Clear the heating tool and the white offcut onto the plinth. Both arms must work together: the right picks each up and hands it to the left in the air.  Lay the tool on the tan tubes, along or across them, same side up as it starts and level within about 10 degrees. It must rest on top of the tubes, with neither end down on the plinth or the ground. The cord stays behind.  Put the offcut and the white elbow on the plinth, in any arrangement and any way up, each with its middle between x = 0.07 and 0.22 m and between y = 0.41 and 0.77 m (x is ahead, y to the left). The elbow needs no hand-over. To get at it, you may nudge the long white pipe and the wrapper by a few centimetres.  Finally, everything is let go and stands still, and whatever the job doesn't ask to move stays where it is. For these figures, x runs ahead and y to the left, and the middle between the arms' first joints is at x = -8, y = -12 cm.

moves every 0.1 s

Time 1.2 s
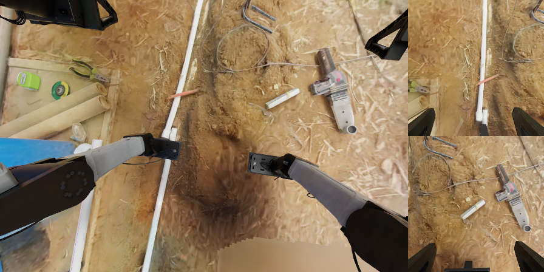C584 R582562297505589545598503483092 L442560318510587548599498483093

R500511501499504500500 L486507499499493502500
R499523503497508501500 L473514498498486503500
R499522502497509501500 L472513498498486503500
R499521501498512500494 L467512496499483504500
R500522502499514499494 L463513494499481505500
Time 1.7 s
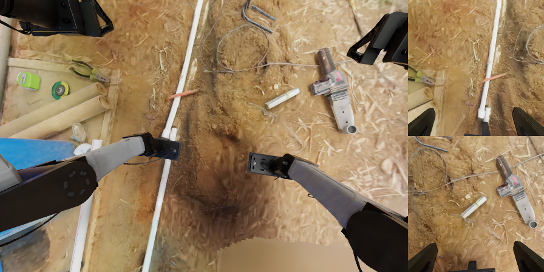C584 R581571298506591540597504477090 L435565317502589545600501494093

R500518500499513499500 L468511493499483504500
R501519499499514500500 L467512491499482504494
R502521501500515500500 L464513489500480505494
R501518500499513500500 L469511489500482504500
R501519500499513500494 L468511487499482505500
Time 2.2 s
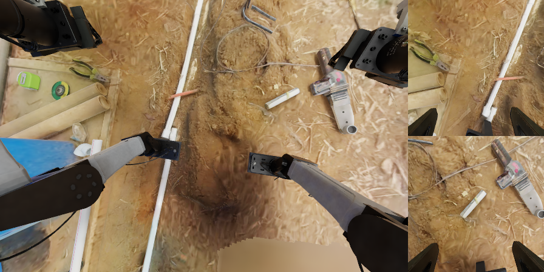C584 R581582299510594533593504464087 L422572314488591540599506516087

R501522503499514499494 L465513485499480505500
R501520502499512500500 L469511486499482504500
R501522502498514500500 L469512483499481505500
R502526504498515500500 L467513481499480506500
R501525503497513500500 L472510482499483505500
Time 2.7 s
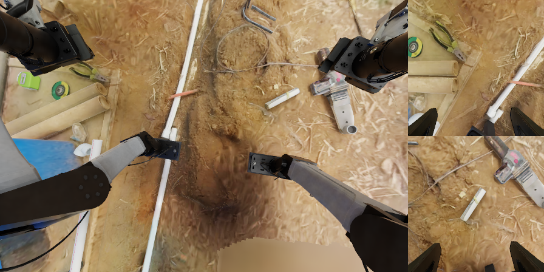C584 R581592301513595529586503450081 L409579308474591531591513538087

R501526502497513501494 L471511480499482505494
R501527504498514501494 L469512477499480506494
R501523503498512500500 L474511478499482505500
R501526502497513501500 L474511476498481506500
R501527504498514501500 L472512473499480506500
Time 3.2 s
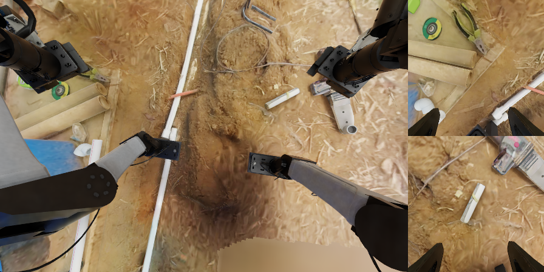C584 R581603302514596523579503438076 L399586301464591521581519556082

R501524503498512500500 L476510475499482506500
R500526502497513501495 L477511473498482506495
R500527504498514501495 L476512470498480507495
R500524503498512500500 L479510473498482506500
R499526502497513501500 L480510470498481506500
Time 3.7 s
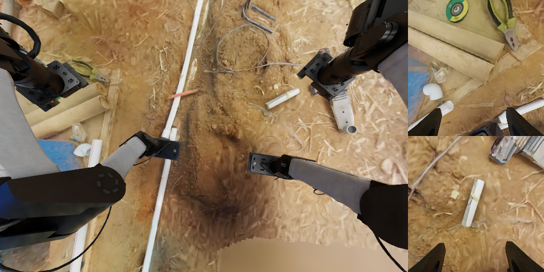C584 R581613304514598517570502429072 L392592292457590509567525570078

R500528503498514501500 L479511467498480507500
R501524503498512501500 L483509470498482507500
R500527501497512501500 L484510467497482507500
R499528503499513501500 L484511464497480508500
R499525502498511501500 L486509467497482507500
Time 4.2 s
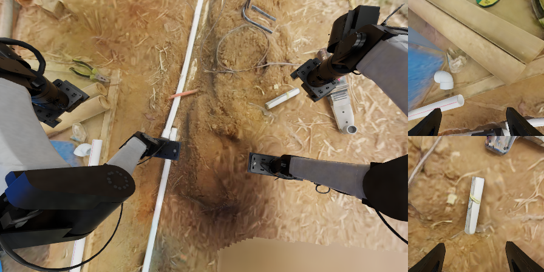C584 R581625306513598512558502419072 L385598279451587494547533582078

R498527500497512502500 L488509466497482507500
R499528504499513502500 L488510462497480508500
R498525502499511502500 L491509466497482507500
R498527500498510502500 L492510465496482507500
R499526502499508501500 L491511466496483507500
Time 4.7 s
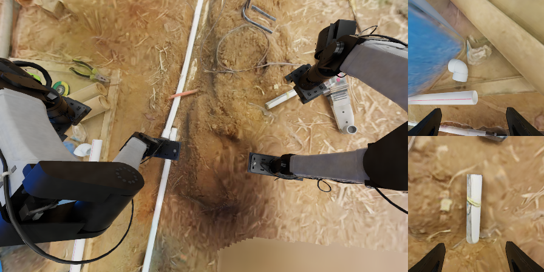C584 R582635307512599508547501412072 L381604267449583479527539588078

R500527501499506501500 L492512464496483507500
R500523499499504501500 L491512473497488505500
R500517499500503501500 L490511480498492504500
R501513499 L490510486498495503500
R501511499 L492510488498498501500
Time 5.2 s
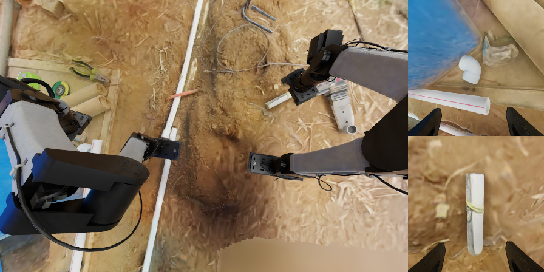C584 R582642308511599507545502411072 L377609259447580472513541590078

R501511499 L493509490497499500500
R501510499 L495509491
R501509499 L495509493
R502509499 L495509493499499500500
R502509499 L495509494
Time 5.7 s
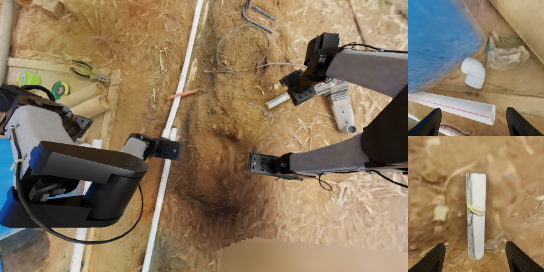C584 R582645308511599508545502411072 L375612256447579470512543590078

R502507498 L497508495
R502505498 L499506497
R502504498 L499504498
R502504499 L499503498
R502504498 L499502498
R502503499 L499502498
R502503499 L499502498
R502503499 L499502498
R502503499 L499502498
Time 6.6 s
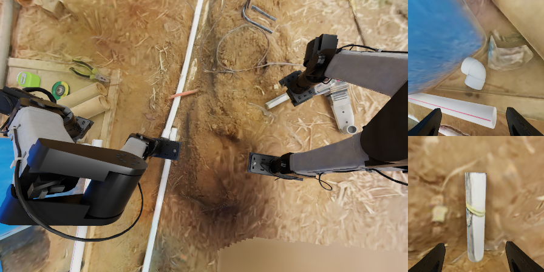C584 R582646308511599507545501411072 L374613255447579469512543589078

R502503499 L500502498
R502503499 L500502499
R502502499
hold
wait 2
L497503499498500492492
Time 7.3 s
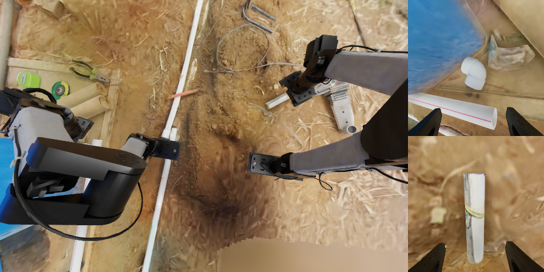C584 R582646308511599507544501410072 L374614255448580469512543589076

L494505499497501485492
L489502501496502481489
L485499505497503481492
L484496506497504483489
L484497505496504483493
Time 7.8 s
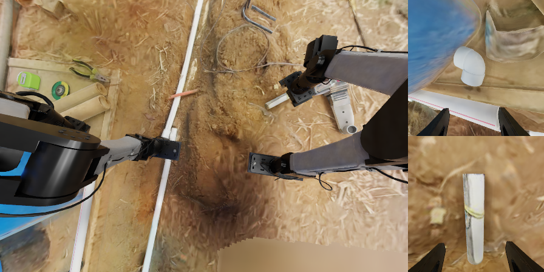C584 R582646308511599507544501410072 L373619254474589462527544585058

R501509501 L485498504495504482495
R503517502500500499500 L484498503494503482500
R503524500499501498500 L483503501493503484500
R503525499 L483508498493503486500
R503516499 L487505498495502491500
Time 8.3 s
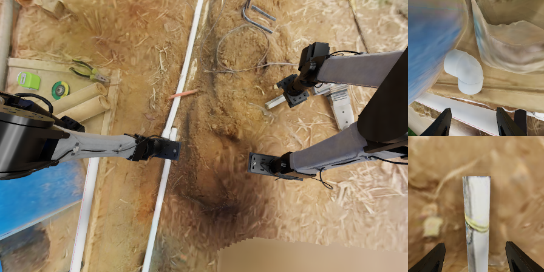C584 R583654309511599508543502410072 L369624253498589454542543580055

R504512499 L490504495497502496500
R505510501 L491503494
R506511500 L492504493
R504508498 L495505494
R504506499 L499506494497501499500
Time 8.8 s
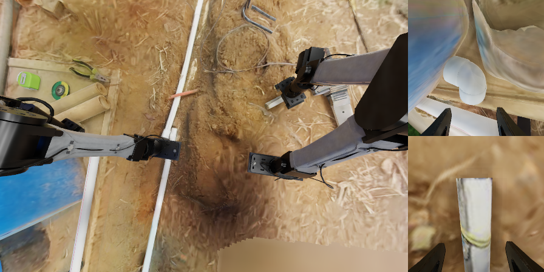C584 R583659309511599507542502409072 L367626252498589454543542580055

R504505500 L500507494497501498500
R504505500 L500508493
R504506500 L500508492
R504506500 L500507492
R504505500 L500505494
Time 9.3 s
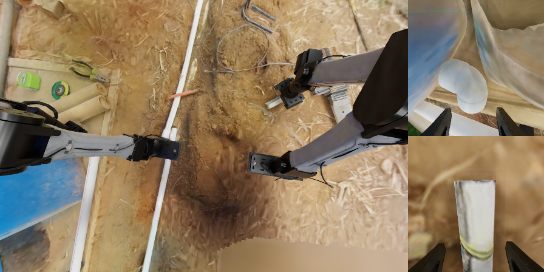C584 R584662309512599507542502409072 L367630250499589454544542580055

R504502499 L500503495
R503500500 L500501497
R503499500500499497500 L500501497
R503499500500499497500 L500501497
R503499499 L500500497
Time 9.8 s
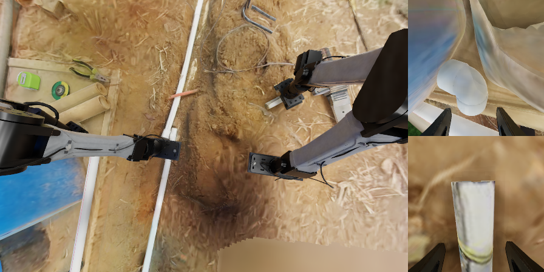C584 R584662309512599508542502409072 L367630250499589454544542579055

R503499500 L500500497
R503498501 L500500497
R503498501 L499500497
R503498501 L499500497
R503498501 L499500498
R503498501
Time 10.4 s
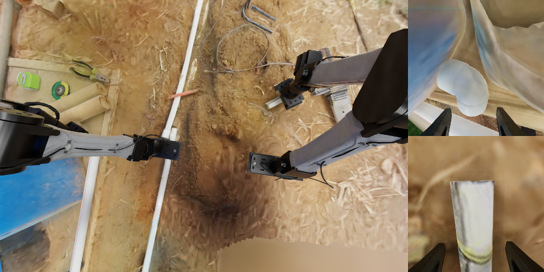C584 R584662309512599507542502409071 L367630249500588453544542579055

R503498501
R502498501
R501498501
R500499501
hold
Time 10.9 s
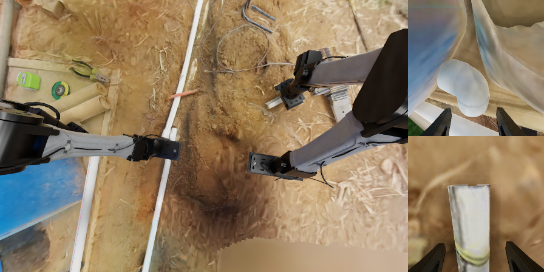C584 R585662309514599507542501409071 L367630249500588452545543579055

hold
hold
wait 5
L499504498
L499508496
L499510494
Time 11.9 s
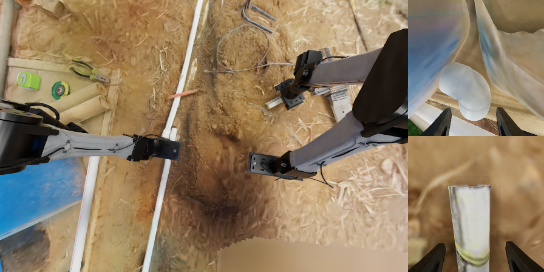C584 R585662309514599507542500409071 L365631249498588452543544579055

L503509494
L505510494
L504510495
L504511494
L504512493
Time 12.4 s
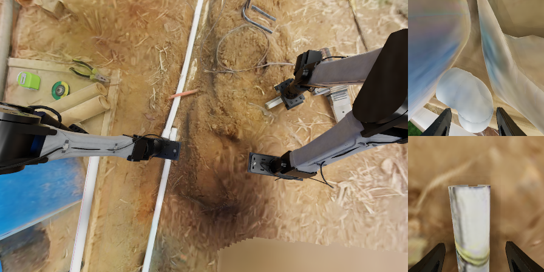C584 R585662309514599507542501409071 L365634247498588452543544579055

L505511494
L505508496
L505508498
L505507499
L505507499
L505507500
L505507500
L505507500
L505507500
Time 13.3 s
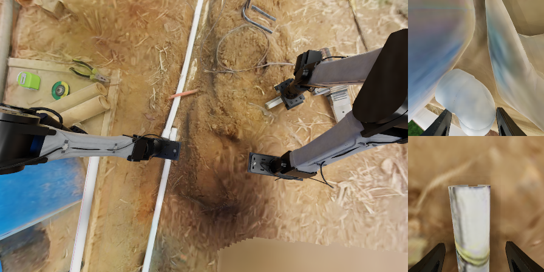C584 R585662309514599507542501409071 L365634246498587451543545578055

L505507500
L505507501
L505506502
L504505503503500498500
L504505503503500498500
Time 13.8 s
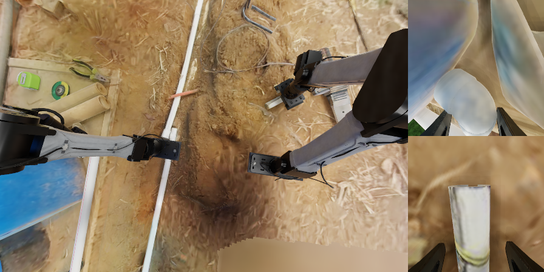C584 R585662309514599507542501409071 L365635244498586449543547577055

L504505504503500498500
L504504504503500498500
L504504505503500499500
L504504505503500499500
L504504505503500498500
L503504506504500498500
